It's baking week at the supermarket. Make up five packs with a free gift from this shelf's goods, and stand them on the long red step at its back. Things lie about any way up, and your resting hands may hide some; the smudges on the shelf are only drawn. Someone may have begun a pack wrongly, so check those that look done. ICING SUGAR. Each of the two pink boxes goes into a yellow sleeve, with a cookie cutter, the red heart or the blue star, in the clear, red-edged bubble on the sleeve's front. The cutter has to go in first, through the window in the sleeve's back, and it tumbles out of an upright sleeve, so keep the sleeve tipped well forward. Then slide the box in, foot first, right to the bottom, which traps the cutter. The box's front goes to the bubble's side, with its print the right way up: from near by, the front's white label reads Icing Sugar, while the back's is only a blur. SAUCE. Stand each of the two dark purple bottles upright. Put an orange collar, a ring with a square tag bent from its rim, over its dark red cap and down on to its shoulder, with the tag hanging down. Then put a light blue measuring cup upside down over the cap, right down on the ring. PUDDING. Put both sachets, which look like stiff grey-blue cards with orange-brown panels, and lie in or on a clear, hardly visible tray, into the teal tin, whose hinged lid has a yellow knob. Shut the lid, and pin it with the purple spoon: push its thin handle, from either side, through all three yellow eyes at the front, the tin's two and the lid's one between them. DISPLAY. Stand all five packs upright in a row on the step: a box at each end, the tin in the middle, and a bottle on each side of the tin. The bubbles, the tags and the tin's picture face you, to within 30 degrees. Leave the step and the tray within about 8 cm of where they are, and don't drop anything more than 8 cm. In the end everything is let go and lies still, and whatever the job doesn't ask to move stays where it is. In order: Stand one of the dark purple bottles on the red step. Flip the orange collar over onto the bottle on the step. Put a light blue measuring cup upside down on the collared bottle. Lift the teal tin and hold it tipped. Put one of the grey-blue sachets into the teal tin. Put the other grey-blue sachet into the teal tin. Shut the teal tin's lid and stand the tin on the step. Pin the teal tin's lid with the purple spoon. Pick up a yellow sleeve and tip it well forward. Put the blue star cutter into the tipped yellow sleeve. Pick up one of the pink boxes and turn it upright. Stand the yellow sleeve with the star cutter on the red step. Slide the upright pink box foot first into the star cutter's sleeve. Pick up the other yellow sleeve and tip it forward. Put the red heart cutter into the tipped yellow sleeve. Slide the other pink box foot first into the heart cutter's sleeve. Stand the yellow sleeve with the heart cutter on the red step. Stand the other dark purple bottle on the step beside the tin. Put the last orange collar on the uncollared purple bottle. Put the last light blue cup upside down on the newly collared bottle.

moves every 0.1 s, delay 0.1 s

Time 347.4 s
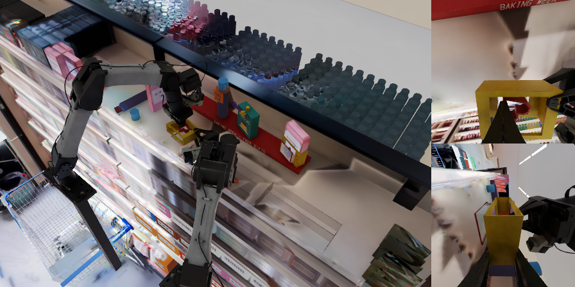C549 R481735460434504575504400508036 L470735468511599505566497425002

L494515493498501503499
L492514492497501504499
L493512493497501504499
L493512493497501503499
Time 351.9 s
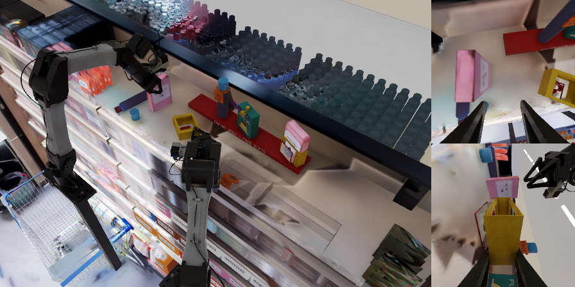C549 R480736464472506596503400507036 L441717504540585534566499425060

R505468506508515497490 L479484517511504488500
R504466505508515497490 L476485518511504487500
R502467504508513497490 L477485516509503489500
R502467504508510497490 L488489512508504491500
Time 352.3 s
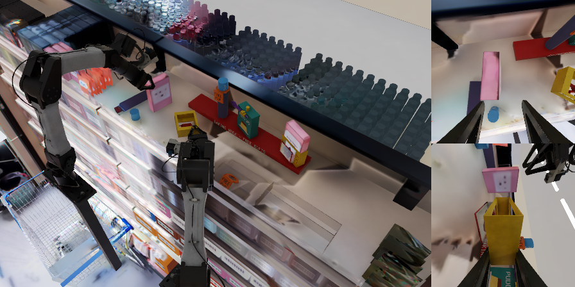C549 R480734465483505598502400506036 L433718511547578541567499425060

R503470503507508498490 L497491511507504492500
R502470503507506498490 L499493510506503493500
R501470503507505498490 L498495510505502495500
R500470502507503498490 L498497506503501496500
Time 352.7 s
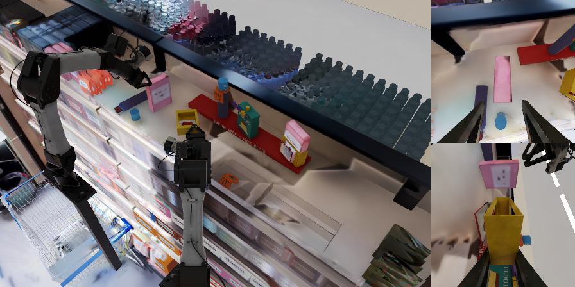C549 R480734466488505599501400505036 L433717515552573545566500425060

R500470502507502498490 L502499504502502497500
R499470502507501499490 L505502503
R499470502507501499490 L506503504
R498470502507500499490 L507504504
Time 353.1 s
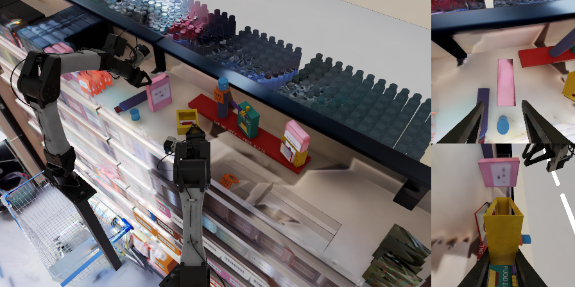C549 R481731466490503599500400503036 L433718516552572546566500425060

R498474501506500499490 L508502504
R499484501503500499490 L508498504502501498500
R499496501 L506495504502501498500
R500502501 L505494502
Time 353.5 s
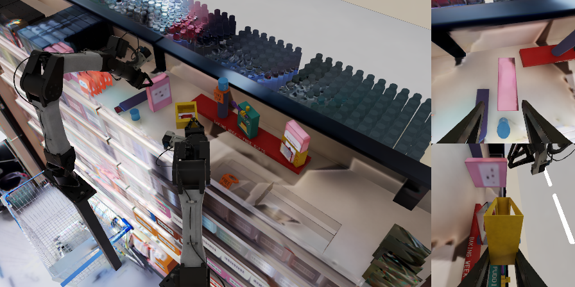C549 R480725466490499599500400499036 L434720517552572546566500425060

R500503500 L505495502
R500503500 L505495502
R500503501 L504495502
R500503500 L504494502
R500502500 L503494502
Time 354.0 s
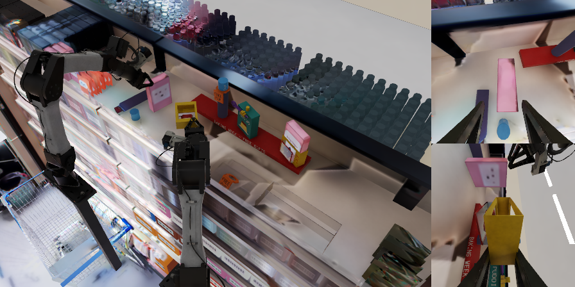C549 R480726466490499599499400499036 L434720517552572546566500425060

L503495502
L503495502
L503495501
L502496502
L501496502
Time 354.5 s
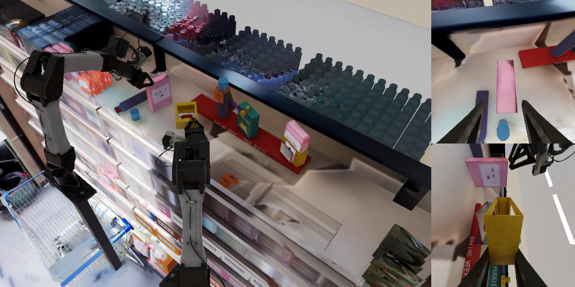C549 R480726466490499599499400499036 L435719517553571546565500424060

L500498501
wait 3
L500501500
L500502500
L505507503
L509512506499499500500
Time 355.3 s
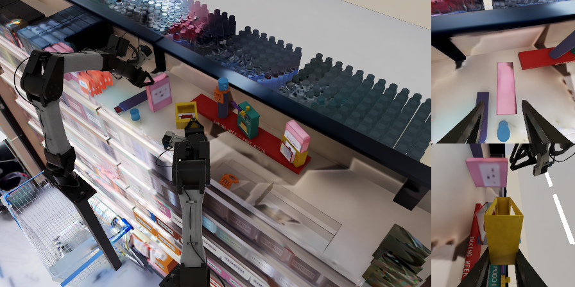C549 R480726466490499599499400499036 L436719519554570547565500424060

L512517507
L512517509
L510515510
L508512510
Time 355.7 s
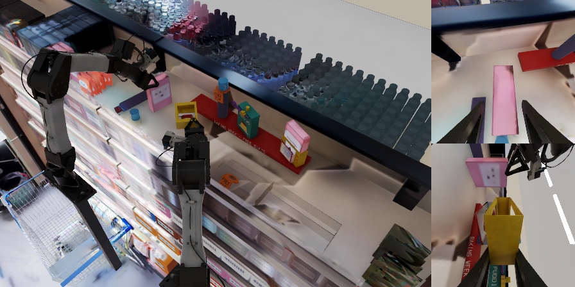C549 R480726466490499599499400499036 L440725521555570545564499423060

L505510508
L504507507
L503505508502498501500
L502503506502498501500
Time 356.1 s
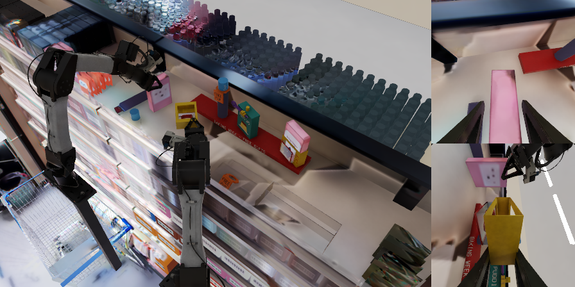C549 R480726466490499599499400499036 L442727523556570545564499423060

L499502504
L498502502
L498501503
L498501503
L498501503501498502500
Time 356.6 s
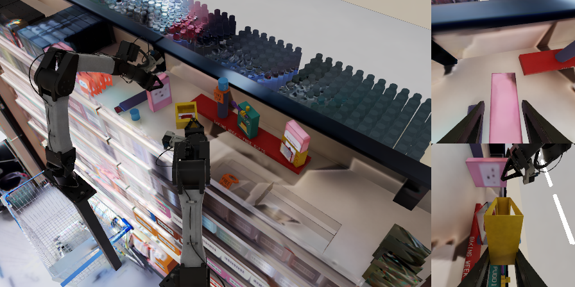C549 R480726466490499599499400499036 L442727523555570546564499423060

L498501502
hold
hold
hold
